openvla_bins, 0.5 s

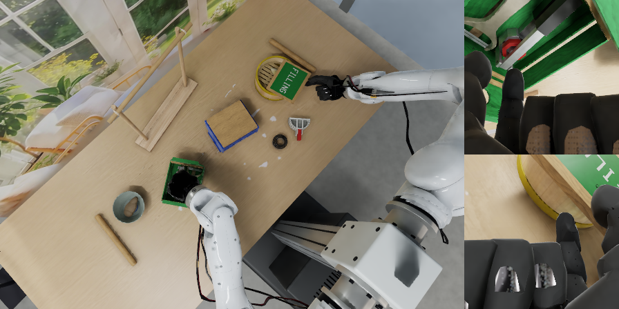R 293 -279 1140, -89 -46 1, 8 -17 -98, 21, tips -4 -137 176, 1 -178 181, 3 -140 115, 13 -136 104, 23 -130 90. L -151 84 1028, 21 -11 97, -96 -22 18, 15, tips -22 139 180, -21 175 183, -9 137 114, 2 136 103, 13 133 91. Camera 1130, 1 -20 -98

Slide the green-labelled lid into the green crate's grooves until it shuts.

117 122 129 128 128 128 66 128 128 128 128 128 128 128 128 128 128 128 128 128 128 128 128 128 128 128 128 128 47 128 128 128 128 128 128 128 128 128 128 128 128 128 128 128
